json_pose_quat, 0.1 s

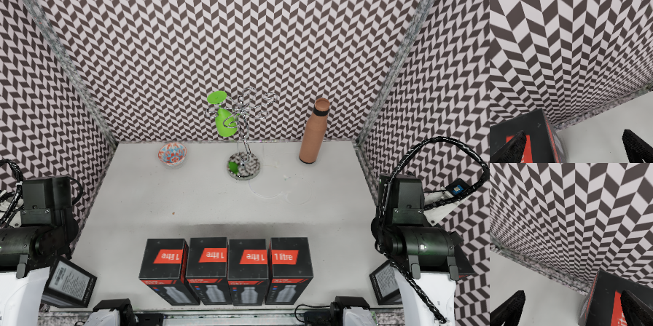R 163 -446 374, 37 -83 -42, -92 -40 -3, 93. L 164 452 374, 35 84 -42, 92 -38 1, 94. Camera -102 -38 888, 63 0 -78, -1 -100 -1
{"right": {"position": [0.163, -0.446, 0.374], "rotation": [0.285, 0.701, -0.467, 0.457], "gripper": 0.093}, "left": {"position": [0.164, 0.452, 0.374], "rotation": [0.296, -0.698, -0.471, -0.451], "gripper": 0.094}}

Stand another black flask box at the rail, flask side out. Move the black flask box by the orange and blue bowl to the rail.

{"done": true}
